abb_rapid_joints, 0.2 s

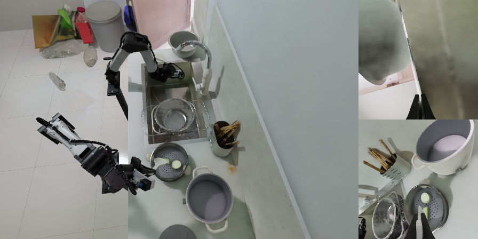R joints -44 52 55 -48 -37 11, 247 -407 481, 82 4 -56, -34 -76 -56, 4. L joints -6 129 49 39 -69 60, 407 422 236, 38 89 -24, -23 -16 -96, 4. Camera 324 -612 1245, 7 49 -87, 99 -14 0
T_ROB_R: MoveAbsJ [-43.8,51.5,54.6,-47.9,-36.9,11.3], vmax, fine, tool0;
T_ROB_R: g_MoveTo 4.3;
T_ROB_L: MoveAbsJ [-6.5,129.0,49.5,38.5,-68.6,59.5], vmax, fine, tool0;
T_ROB_L: g_MoveTo 3.5;

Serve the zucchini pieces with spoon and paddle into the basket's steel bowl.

T_ROB_R: g_MoveTo 0.0;
T_ROB_L: MoveAbsJ [-7.4,126.3,49.3,39.0,-68.3,59.7], vmax, fine, tool0;
T_ROB_L: g_MoveTo 0.0;
